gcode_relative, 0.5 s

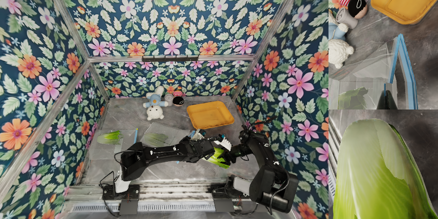R 153 -249 128, 3 65 -76, 75 -52 -42, 72. L 247 -76 162, 78 1 -62, -43 -72 -55, 2. Camera -124 52 890, 64 1 -77, 0 -100 -1

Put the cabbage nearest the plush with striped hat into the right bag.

T1 G91 G1 X-0.2 Y0.5 Z0.0 A0.4 B0.0 C-0.2 S66.5
T2 G91 G1 X0.0 Y0.0 Z0.0 A0.0 B0.0 C0.0 S0.0
